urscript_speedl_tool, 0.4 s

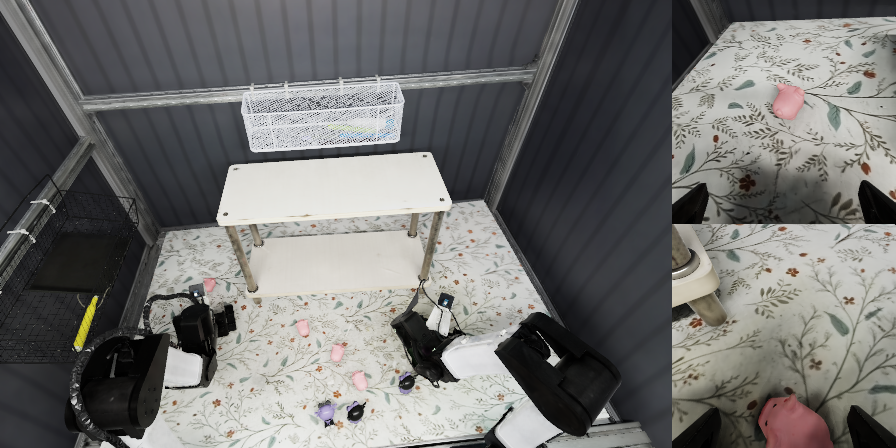R 227 842 439, 37 57 73, 90 -1 -44, 82. L -369 826 484, -30 45 84, 95 10 29, 94. Camera 874, -3 72 69, 100 4 0

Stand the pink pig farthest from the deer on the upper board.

speedl(in_tool([-0.009, 0.009, 0.012, -0.03, -0.01, -0.03]), a=5) # right
rq_move(45) # right
speedl(in_tool([0.000, 0.000, 0.000, 0.00, 0.00, 0.00]), a=5) # left
rq_move(0) # left
